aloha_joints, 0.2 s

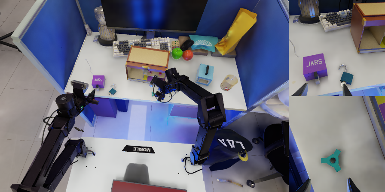R joints 22 107 74 -32 -22 -40, 378 -92 55, 20 47 -86, 91 -41 -1, 39. L joints -2 37 26 -9 10 4, 288 274 199, 92 -20 -34, -21 -98 1, 41. Camera -118 -21 908, 48 1 -88, 6 -100 2
[-0.031, 0.647, 0.454, -0.152, 0.181, 0.078, 0.47, 0.384, 1.873, 1.283, -0.556, -0.376, -0.703, 0.44]

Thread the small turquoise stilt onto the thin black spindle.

[-0.031, 0.647, 0.454, -0.152, 0.181, 0.078, 0.47, 0.404, 1.933, 1.284, -0.494, -0.367, -0.686, 0.44]
